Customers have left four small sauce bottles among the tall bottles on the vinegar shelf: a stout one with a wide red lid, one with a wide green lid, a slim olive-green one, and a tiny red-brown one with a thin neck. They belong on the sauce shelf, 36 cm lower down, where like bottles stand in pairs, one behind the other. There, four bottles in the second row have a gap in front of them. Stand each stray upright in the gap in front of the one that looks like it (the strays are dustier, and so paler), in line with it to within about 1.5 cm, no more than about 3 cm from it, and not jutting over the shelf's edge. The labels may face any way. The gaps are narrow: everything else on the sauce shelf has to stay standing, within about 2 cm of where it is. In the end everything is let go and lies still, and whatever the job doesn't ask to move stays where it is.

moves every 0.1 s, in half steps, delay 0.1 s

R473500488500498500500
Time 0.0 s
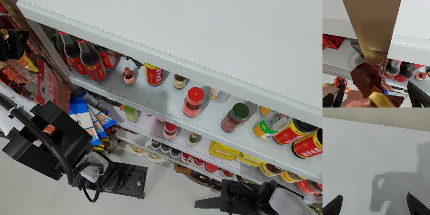C568 R596600321513555582598503483092 L404624352513554583598502483092

R446500477500494498500
R425496467502492498500
R422490462503494497500
R442492468502498500500
R448498470500500500500
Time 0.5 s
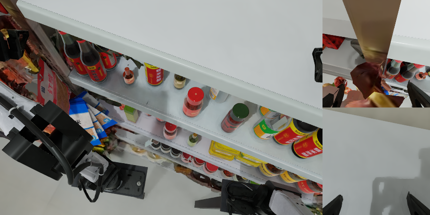C568 R581600317504555583600502494092 L404624352513554583598502483092

R445502473500498498500
R456500475502500498500
R459498470504500499500
R454498467504498499500
R468500476
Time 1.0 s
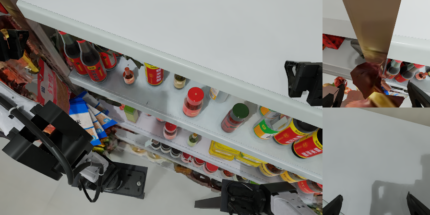C568 R566600312495556583600500506092 L404624352513554583598502483092

R472498477504500499500
R464500475506496499500
R448500468506490499500
R448500466508490498500
R452500468510494500500
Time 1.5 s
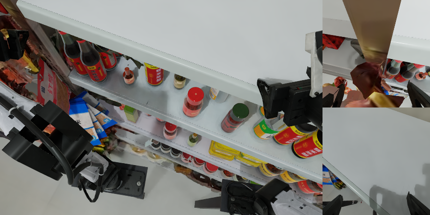C568 R552601305483556581598498522092 L404624352513554583598502483092

R454500469512496499500
R455506471515498501500
R455508473517500502500
R476506485513506503500
R481514486513510505500
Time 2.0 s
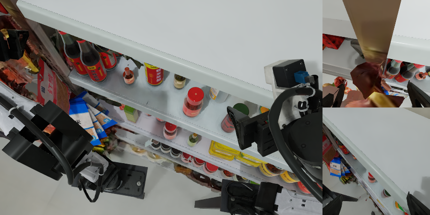C568 R538604295470553580592495538092 L404624352513554583598502483092

R471528482515508505500
R469534480513506505500
R481542488514514509500
R490552494514520509500
R491552496514520509500
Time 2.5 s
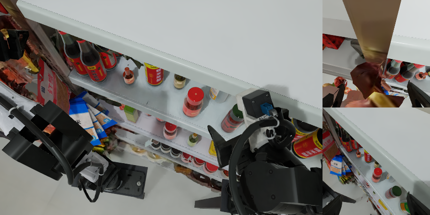C568 R531614290470550581591490540092 L404624352513554583598502483092

R500554502513522513500
R508560508513524513500
R512556510513524513500
R517554513514524515500
R519556514514524515500
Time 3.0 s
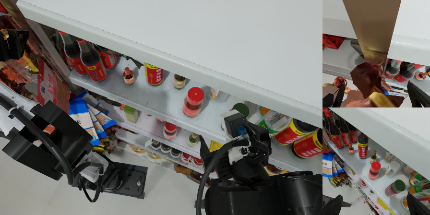C568 R530631289480547586595486529092 L404624352513554583598502483092

R519554512514522515500
R523554513514522515500
R526556517514524515500
R526552517513522513500
R531550518514526515500
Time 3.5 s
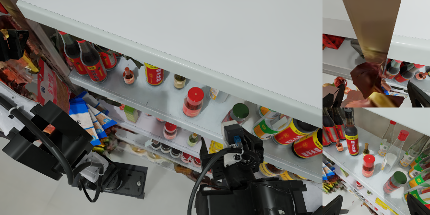C568 R535647291491544589598487516092 L404624352513554583598502483092

R536554523514528515500
R536550523514528515500
R540544522513528513500
R540534522511528514500
R537526520511526514500
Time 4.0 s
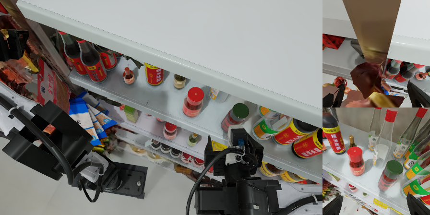C568 R542660294505542591599490500092 L404624352513554583598502483092

R531520518511522512500
R519510514510514510500
R518504515510514508500
R519500514510514506500
R519500512510514506500
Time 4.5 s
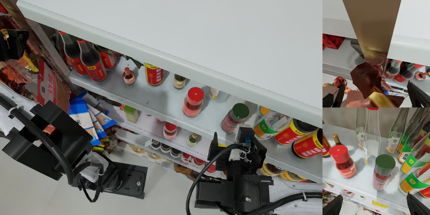C568 R548665296514542590599495487092 L404624352513554583598502483092

R517500513510512506500
R517500511510512506500
R517500511510510506500
R517500511508510507500
R512498510507508505500
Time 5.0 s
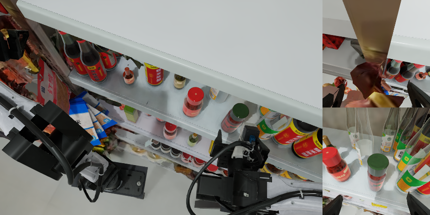C568 R551667297520542589598497480092 L404624352513554583598502483092

R508494508509504502500
R505492505509502502500
R505492505507502503500
R503490505507502503500
R503490505509502502500
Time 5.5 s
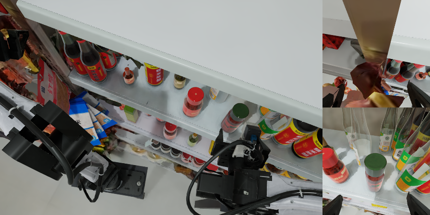C568 R552668298521542588597498477092 L404624352513554583598502483092

R503492505506502501500
R503494503506502501500
R500496502
hold
hold
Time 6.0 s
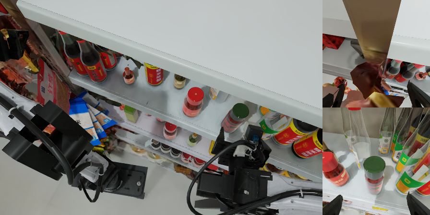C568 R552667298522539589597500476092 L404624352513554583598502483092

hold
hold
hold
hold
hold
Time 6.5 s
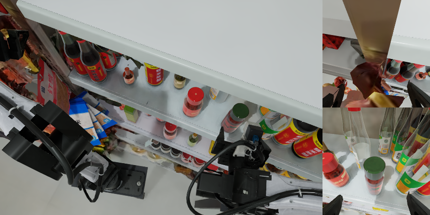C568 R552667299522539590597500476092 L404624352513554583598502483092

hold
R502504510501498504483
R505508521502498508483
R512510528500498500492
R515512530497494484500
R513518532493492477500
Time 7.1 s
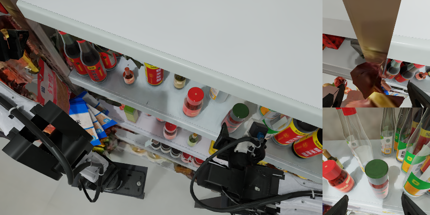C568 R552668302519537591595514474075 L404624352513554583598502483092

R514518534492490475500
R514518536490490474500
R511518532488488474500
R506518529487486476500
R500514516487486480500
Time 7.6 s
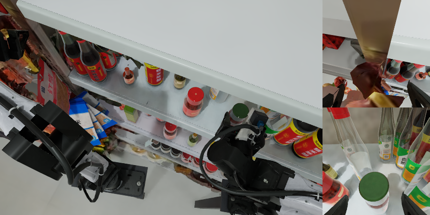C568 R555669311523535591595511472075 L404624352513554583598502483092

R495514513488486484500
R493512514491488488500
R495514515492490490500
R497514515490492490500
R497516515490492492500
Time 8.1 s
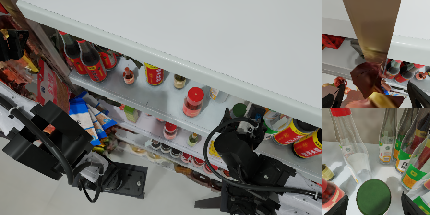C568 R556670314523536591596505474075 L404624352513554583598502483092

R495514515492492493500
R494512511493490495500
R493510506493490495500
R492506502495492497500
R490504502496492499500
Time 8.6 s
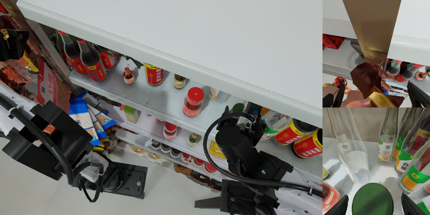C568 R557672317523538590597501475075 L404624352513554583598502483092

R492504502498494498500
R492504502498494498500
R494504501
R496504499
hold
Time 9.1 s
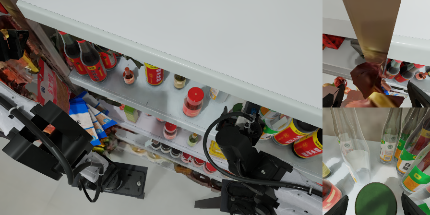C568 R556672317521539590597500477075 L404624352513554583598502483092

hold
hold
hold
R500500500500500500460
R500500500500500500460
R500500500500500500460
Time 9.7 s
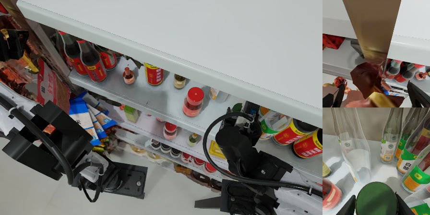C568 R556673317521539590597500477050 L404624352513554583598502483092

R500500500500500500460
R500500500500500500460
R500500500500500500460
R491466498506498509490
R480432494514494515490
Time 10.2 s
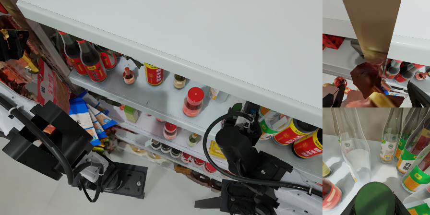C568 R556673317521539590597499477046 L404624352513554583598502483092

R464430483514488515490
R442430478514484517490
R431444474514482515490
R430458470513484513490
R446462479513492512490
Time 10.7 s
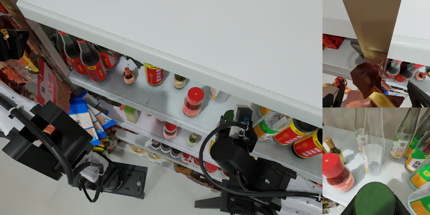C568 R547672310507541591600498494046 L404624352513554583598502483092

R444462478513492513490
R436462471512488518490
R429464466512484518490
R425468465511486520490
R423468468511490520490
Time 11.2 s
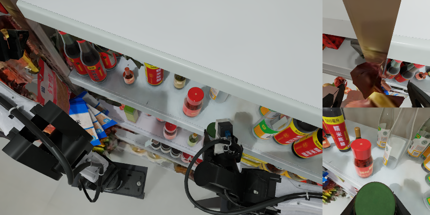C568 R536674302494542591600496509046 L404624352513554583598502483092

R424466472511492520490
R430482479511498520490
R433498484511502520490
R438508487510504518490
R451520492509506514490
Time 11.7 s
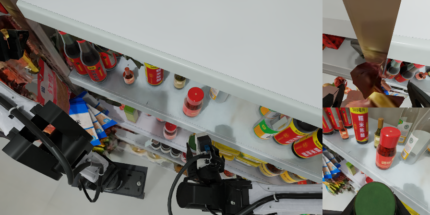C568 R522681294483543589598496521046 L404624352513554583598502483092

R462528496509508512490
R469538499510508510490
R478516501510508510490
R482524502512508508490
R478534503512508510490
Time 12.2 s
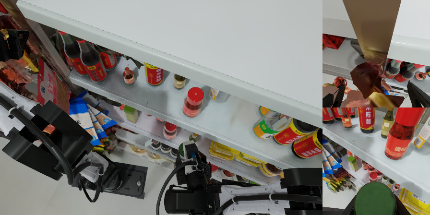C568 R516694292483544588598496520046 L404624352513554583598502483092

R476542501512508508490
R482548504511506506490
R477548505512506510490
R480546504511506506490
R485552505511506502490
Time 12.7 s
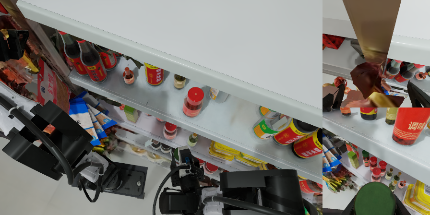C568 R514709292484544588598496519046 L404624352513554583598502483092

R475550508512504508490
R473550508510504510490
R478556513511504504490
R477560517511502502490
R475558518508500500490
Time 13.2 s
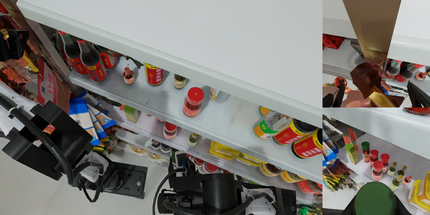C568 R512725292483544588598499519046 L404624352513554583598502483092

R475556526507498496490
R471558535505496497490
R469554536505496495490
R466552542502492489490
R459548548500488492490
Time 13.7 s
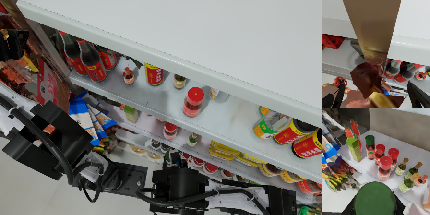C568 R506739296479544587597501522046 L404624352513554583598502483092

R453544549500486492490
R450544552500480490490
R445540555500476490490
R443536558500476492490
R439532558502476491490
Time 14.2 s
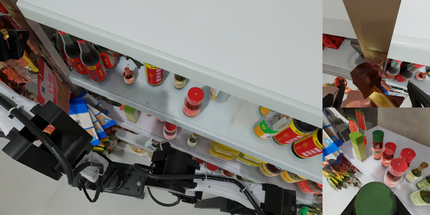C568 R499748307472547584595501531046 L404624352513554583598502483092

R433528560505476493490
R431522558505478497490
R427514561506482501490
R425512561507486503490
R429512561507490503490
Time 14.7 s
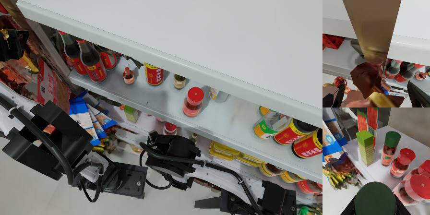C568 R488755318464547581591497542046 L404624352513554583598502483092

R433508558510494506490
R438504555510498506490
R446500551508500507490
R453494545508502507490
R463490537506502509490
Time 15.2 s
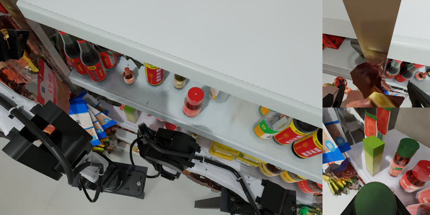C568 R478759327461545580589497545046 L404624352513554583598502483092

R468490534506504509490
R472492531506504507490
R472490531506504507490
R472486531506506509490
R472486533506506509490
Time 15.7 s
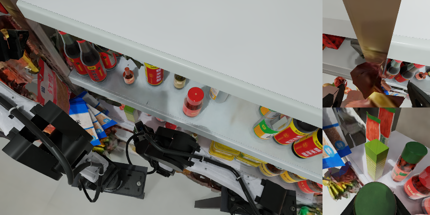C568 R474760330461544581590497544046 L404624352513554583598502483092

R474486532506506509490
R476486532506508509490
R482486529506506509490
R485484524506506509490
R488484521506506507490
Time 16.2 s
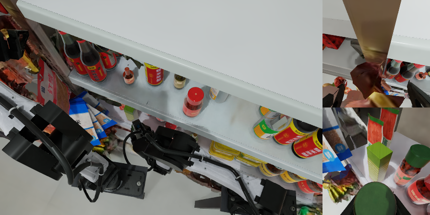C568 R471761333461543581590498544046 L404624352513554583598502483092

R486482521506506507490
R486480521506506507490
R486480521506506507490
R490482519506506507490
R497490513503504505490
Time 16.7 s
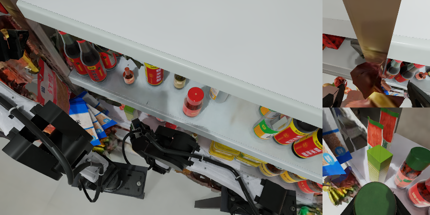C568 R470760334461541582590499543046 L404624352513554583598502483092

R499494506
hold
hold
hold
hold
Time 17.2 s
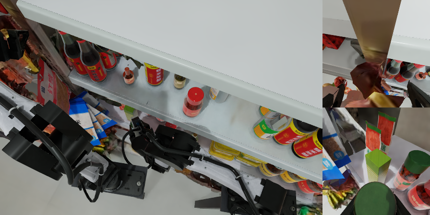C568 R470759335462540584591499542046 L404624352513554583598502483092

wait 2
R505494511
R510488526
R519494541
R521500547
R511502532
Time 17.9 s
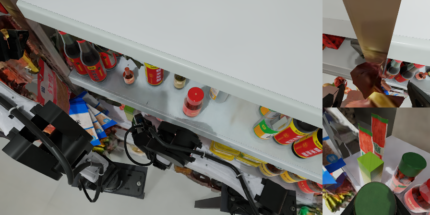C568 R473758340464539585592501539046 L404624352513554583598502483092

R503504524499492496490
R498508519499490496490
R498508517499490496490
R500510516499492496490
R501512512499492496490
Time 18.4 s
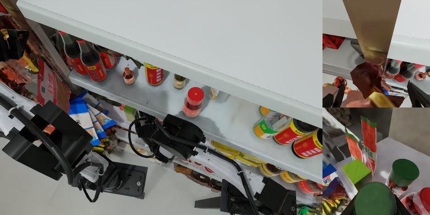C568 R476758347464539585592501538046 L404624352513554583598502483092

R498512509499492496490
R495516505499492496490
R495516503499494496490
R494516501500494498490
R494512499499494496490
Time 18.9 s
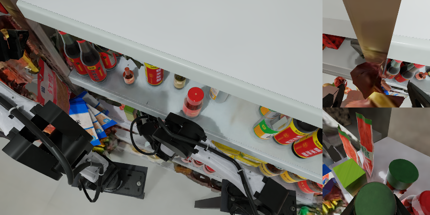C568 R477761349464539585592501539046 L404624352513554583598502483092

R494508499499494496490
R494504499499494496490
R494502499500494498490
R493504497499494496490
R493504497499494496490
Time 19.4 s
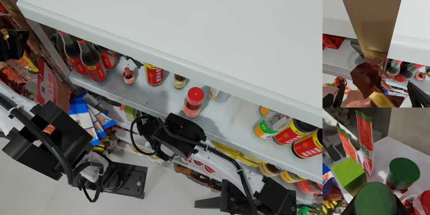C568 R477761349464539585592501539046 L404624352513554583598502483092

R495502497500494498490
R498502498
hold
hold
hold
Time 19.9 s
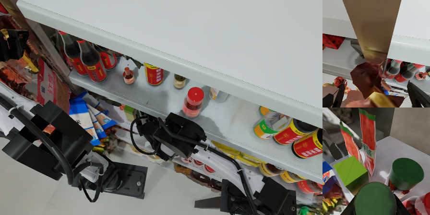C568 R476762349462540584591500541046 L404624352513554583598502483092

hold
R498492500500500500514
R496484501500500500510
R502472489500502502509
R508460480
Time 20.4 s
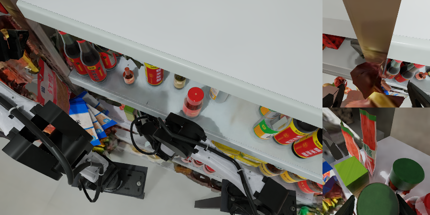C568 R476762349462539584591500542056 L404624352513554583598502483092

R513460466498506500500
R513458464500510500500
R507466457498512502500
R510478451496512501500
R519504447489512498500
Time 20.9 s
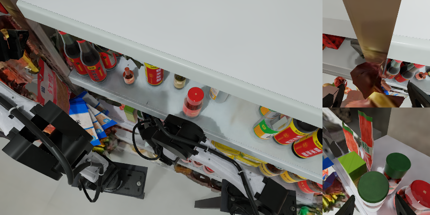C568 R480759343465541584592498539056 L404624352513554583598502483092

R525522445487510497500
R526536443484506493500
R523528456489506494500
R528542449484502491500
R535558437479498488500
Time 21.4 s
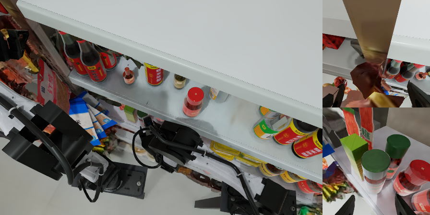C568 R482764335468547582593498537056 L404624352513554583598502483092

R543574425474494485500
R536560422473492488500
R532544421471490488500
R542518421471494490500
R546494422474498491500
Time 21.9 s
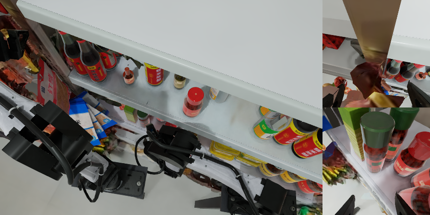C568 R488772325470560574591496541056 L404624352513554583598502483092

R551452425478506495500
R548418430483512498500
R555402426488518501500
R567400424492524500500
R578396427496528499500
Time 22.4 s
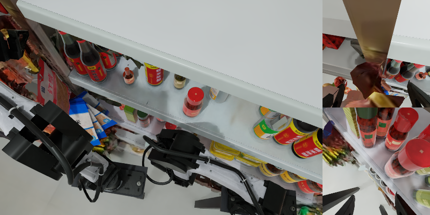C568 R501764309477572565592494539056 L404624352513554583598502483092

R578388434502532500500
R570372454507536505500
R563360468512538508500
R551356491515540513500
R541358501518540517500
